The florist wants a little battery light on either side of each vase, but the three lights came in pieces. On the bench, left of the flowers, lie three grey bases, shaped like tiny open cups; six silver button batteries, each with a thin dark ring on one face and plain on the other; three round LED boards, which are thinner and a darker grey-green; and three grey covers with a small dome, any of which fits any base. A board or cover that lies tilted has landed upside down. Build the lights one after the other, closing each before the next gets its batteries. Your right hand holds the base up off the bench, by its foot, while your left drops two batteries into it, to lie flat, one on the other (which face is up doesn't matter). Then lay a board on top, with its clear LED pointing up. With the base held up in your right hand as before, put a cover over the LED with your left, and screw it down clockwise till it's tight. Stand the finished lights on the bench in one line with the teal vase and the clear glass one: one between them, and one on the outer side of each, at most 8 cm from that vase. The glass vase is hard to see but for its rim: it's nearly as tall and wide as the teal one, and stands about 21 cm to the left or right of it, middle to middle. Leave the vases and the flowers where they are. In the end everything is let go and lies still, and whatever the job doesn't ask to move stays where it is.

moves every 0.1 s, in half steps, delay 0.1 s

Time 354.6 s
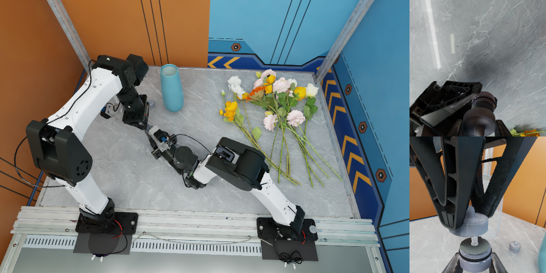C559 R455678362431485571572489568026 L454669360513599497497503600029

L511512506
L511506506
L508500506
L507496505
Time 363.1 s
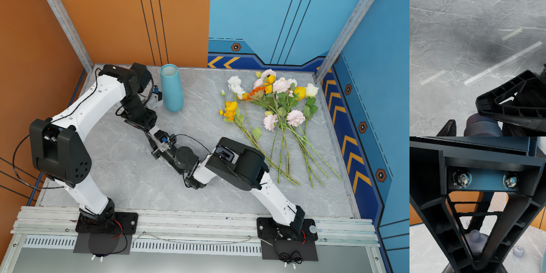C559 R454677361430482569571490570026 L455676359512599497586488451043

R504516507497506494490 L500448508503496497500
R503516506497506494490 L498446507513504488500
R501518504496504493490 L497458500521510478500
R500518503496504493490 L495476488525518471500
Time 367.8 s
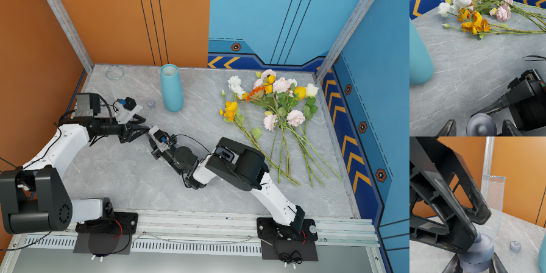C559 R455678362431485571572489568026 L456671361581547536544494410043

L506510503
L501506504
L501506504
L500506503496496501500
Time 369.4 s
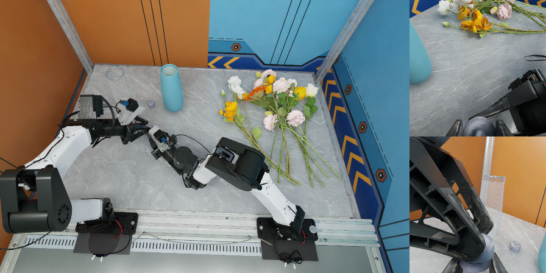C559 R455678362431485571573489568026 L457672362580547537545493411029

L500500500500500500487
L500500500500500500487
L500500500500500500487
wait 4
R500500500500500500535
R500500500500500500535
R500500500500500500529
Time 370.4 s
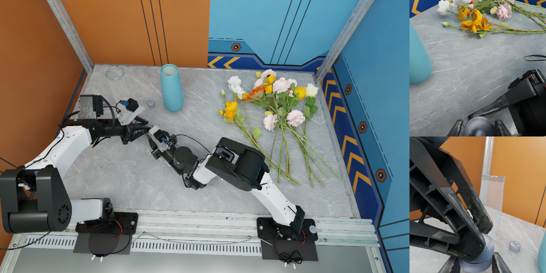C559 R455678362431485571573489568058 L457672362580547537545493411029

hold
hold
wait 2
L500476500
L500452500
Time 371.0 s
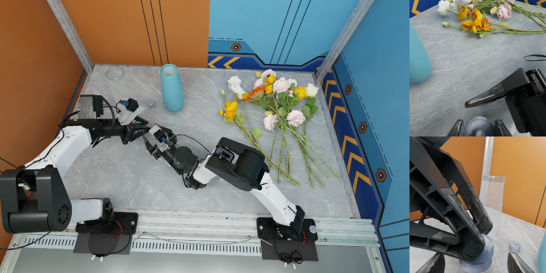C559 R455678362431484571573489568059 L457672362580547536545492411029

R522506482495498494500 L517454509499488501490
R544510462489498491500 L535462517501476501490
R556506451488496490500 L542480519500470503490
R560482450483496491500 L539494527499462501490
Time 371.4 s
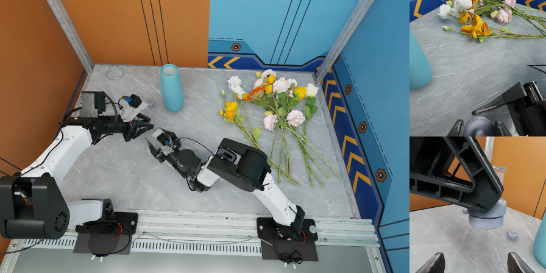C559 R461683357430492571571487569059 L463667361578549539548493413029

R564474454481494491500 L534498539499454501490
R564484460478496488500 L531494542500452500490
R565494459474494483500 L532486547503450500490
R565510456470492479500 L529482552506446500490
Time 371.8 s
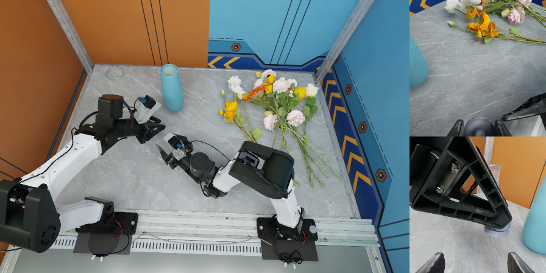C559 R472676350429500570570489571059 L470670363570553548562490422029

R563520456468492478500 L526482549507450499490
R564522454468492478500 L526484552507448499490
R568530453467492473500 L526488555507446499490
R570536455467492473500 L529486552507448499490
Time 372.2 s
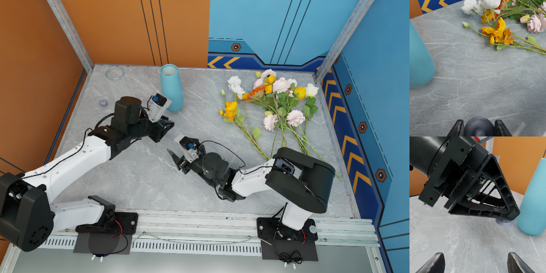C559 R482673343427513567567491574059 L477672365558556559575492434029

R572534455466492472500 L530476556510448496490
R574540450464492470500 L530466565514446495490
R575546455464494468500 L529464563516448494490
R578550452463494466500 L527472562514448495490
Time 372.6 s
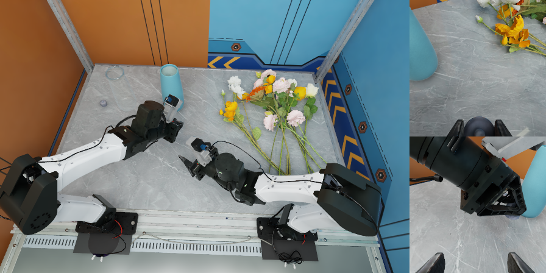C559 R493670336426524562563495577059 L484675369544560567586494449029

R583556451460494463500 L526478560513446493490
R581558449462494465500 L523480557513450493490
R561558463469496469500 L525490559513446493490
R535558476475496476500 L525500562512440495490
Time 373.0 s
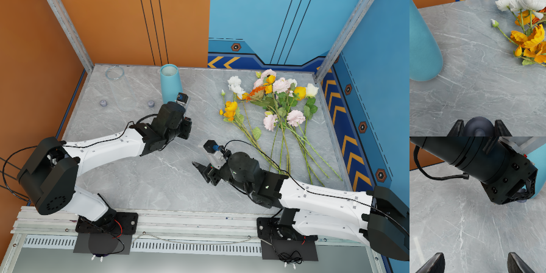C559 R503670330427538557561497579059 L490678374529560575594497467029

R517552487481498482500 L530510565512436495490
R510538493486500488500 L525518562511434498490
R507528496489500491500 L516524561508434500490
R506524497490500493500 L510528561507434502490
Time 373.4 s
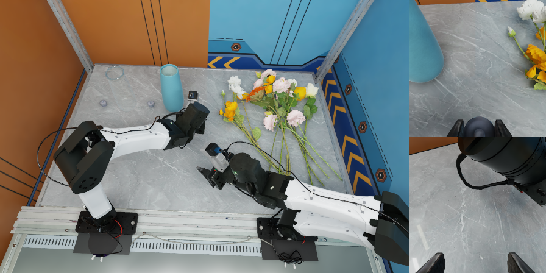C559 R505674328429545554560497580059 L498684383509560580600497491029

R506518497493500495500 L502530569507450502490
R503508500 L493534572507466502490
L486536576508478503490
L486520562508484503490
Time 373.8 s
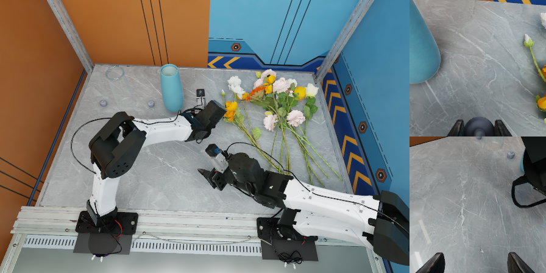C559 R505676328430548553560499580059 L501693393495560580600498508029

L486510573510488502490
L487502580510492499490
L491496576511494498490
L489504573508496500490
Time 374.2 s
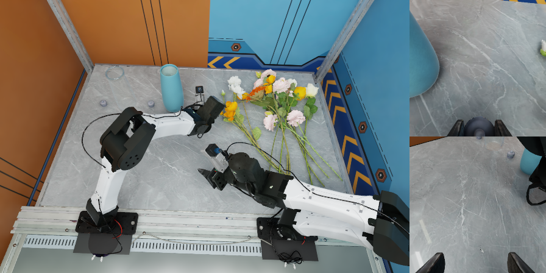C559 R505677328430548553560499580059 L500696402492559580599498512029

L493510566506498500490
L501504551506500500490
L501508548507500499490
L498508545507500499490
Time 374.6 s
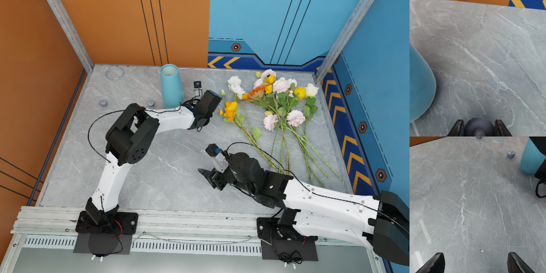C559 R505677328430548553560499580059 L498698408491559580599499512029

L500510547507498499490
L499506540506498497490
L500506530506498497490
L502504523506498497490
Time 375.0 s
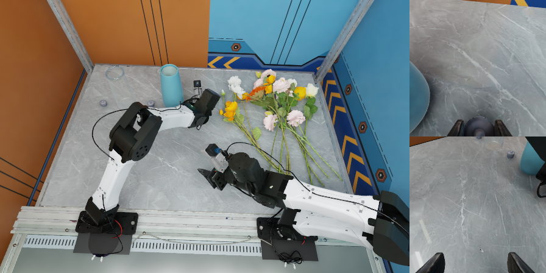C559 R505677328430548553560499580059 L498702412491559580599499512029

L502506523507498499490
L501510521507498499490
L499510523507498499490
L498510521507498499490
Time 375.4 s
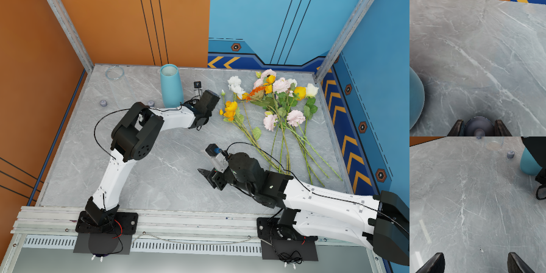C559 R505677328430548553560499580059 L499704413492559581599499511029

L496508520506496497490
L495504518504496499490
L495502515
L495504515
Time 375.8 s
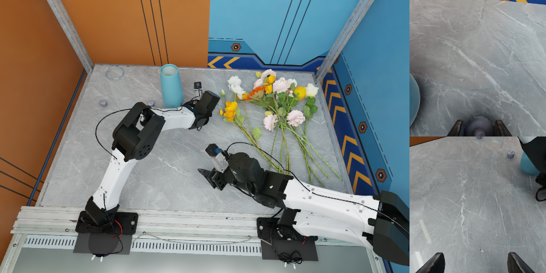C559 R505677328430548553560499580059 L499705413492558581599498511029

L495502515
L494502514
L494504511
L494502505
L494504503
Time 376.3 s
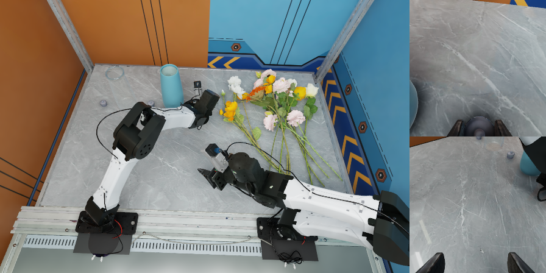C559 R505676328430548553560499580059 L499704415492557582599497512029

L494504500
L494504500
L496504498
L496504498
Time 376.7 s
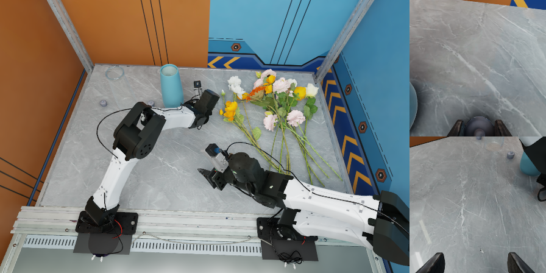C559 R505676328430548553560499580059 L499704415492557582599497512029

L496504498
L496504498
L497502497
L499504499
L497504497
L499504499
hold
L499502499499500501514
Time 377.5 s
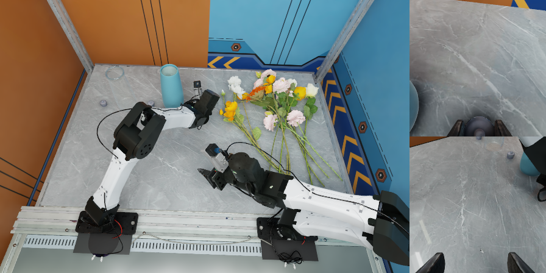C559 R505676328430548553560499580059 L498704415491556582599497513029

L499504499499500501509
L499502499499500501506
L501492501
L506484503
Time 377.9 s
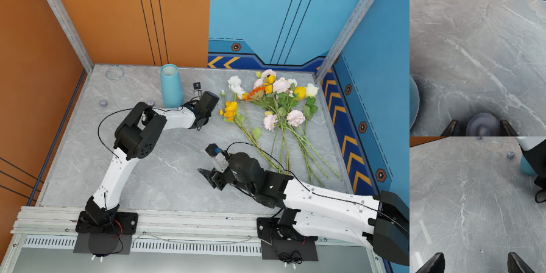C559 R505676328430548553560499580059 L498707415490558581599500513037

L506482503504502496500
L506482503504502496500
L506482503504502496500
L506480503504502496500
L506458495
L506438486
L509428459
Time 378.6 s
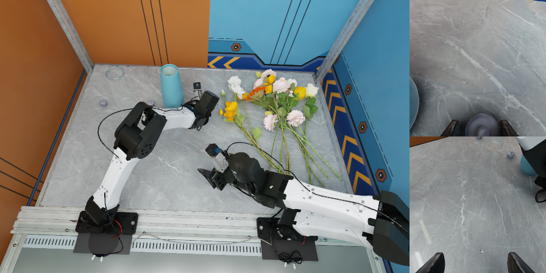C559 R505676328430548553560499580059 L498705415490558581599499513037

L508426435
L509440421
L512442407
L506438404
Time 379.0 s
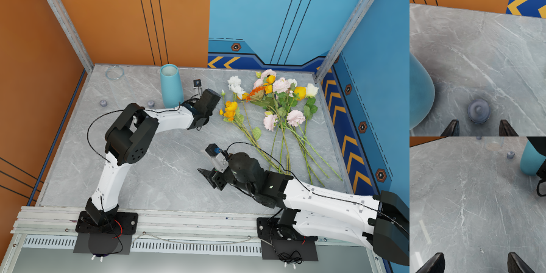C559 R505676328430548553560499580059 L500693404493557582599497510037

L500426400497494503500
L500416400500494503500
L493442428500494503500
L485478454497494506500
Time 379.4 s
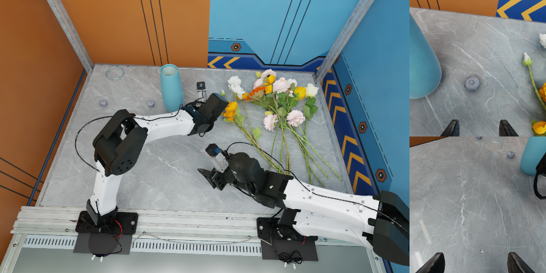C559 R505676328430548553560499580059 L504681392495555583599495509037

L477508478495492507500
L476518486494494508500
L481514488495494507500
L483512491497496506500
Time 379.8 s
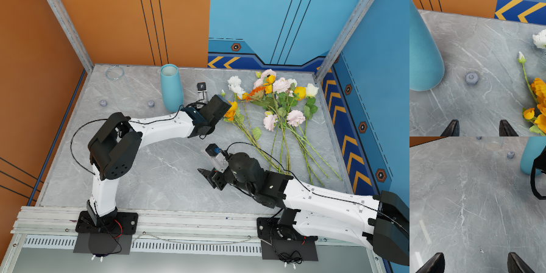C559 R505676328430548553560499580059 L503681390493556583599496511037

L488508492497496506500
L492504494
L497498497
hold
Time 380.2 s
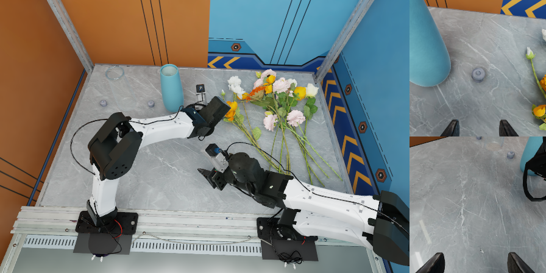C559 R505676328430548553560499580059 L501682389490557582599499513037

L501496501
L503494503
L503496503
L504496502
L504494502
L503496503
L503496503
L503496503
L504496502
L504496502
L504496502
L503496503
hold
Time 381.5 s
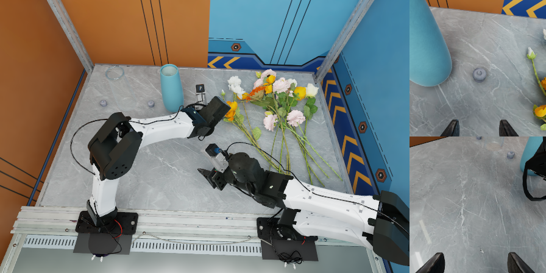C559 R505676328430548553560499580059 L501682389490557582599498513037

hold
hold
hold
hold
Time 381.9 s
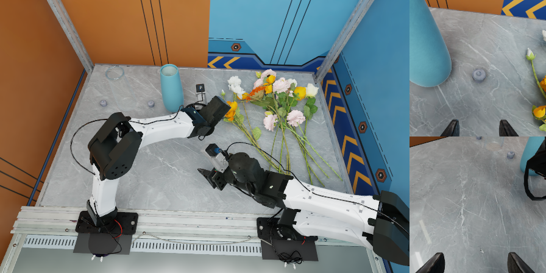C559 R505676328430548553560499580059 L501682389490557582599498513037

hold
hold
hold
hold
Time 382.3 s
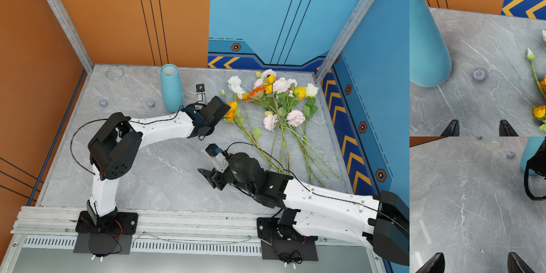C559 R505676328430548553560499580059 L501682389490557582599498513037

done
